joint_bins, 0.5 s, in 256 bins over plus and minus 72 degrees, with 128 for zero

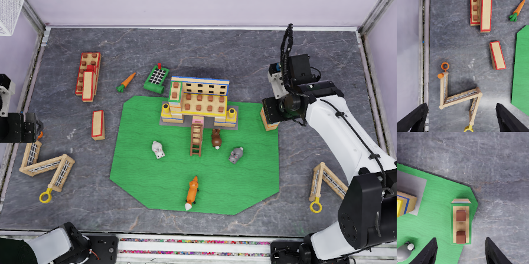R joints 12 97 73 -46 -1 -3, 376 -220 103, 33 9 -94, 26 -97 0, 57. L joints 30 75 74 -66 11 26, 272 419 204, 43 2 -90, 2 -100 -1, 84. Camera -1 -28 863, 38 3 -93, 3 -100 -2

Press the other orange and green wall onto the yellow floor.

128 128 128 128 128 128 161 128 128 127 129 129 129 235
